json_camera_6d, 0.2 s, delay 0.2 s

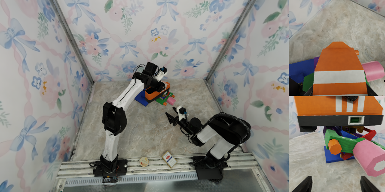R 182 106 828, -62 -61 49, 78 -48 40, 66. L 112 -73 825, 59 10 80, 63 57 -53, 58. Camera 859, 1 -62 -78
{"right": {"position": [0.182, 0.106, 0.828], "rotation": [0.011, -0.629, -0.777, 0.782, -0.479, 0.399], "gripper": 0.066}, "left": {"position": [0.112, -0.073, 0.825], "rotation": [0.513, -0.814, -0.271, 0.627, 0.572, -0.529], "gripper": 0.058}}

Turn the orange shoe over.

{"right": {"position": [0.182, 0.104, 0.826], "rotation": [0.019, -0.619, -0.785, 0.780, -0.482, 0.399], "gripper": 0.066}, "left": {"position": [0.082, -0.055, 0.827], "rotation": [0.537, -0.793, -0.289, 0.633, 0.605, -0.483], "gripper": 0.017}}
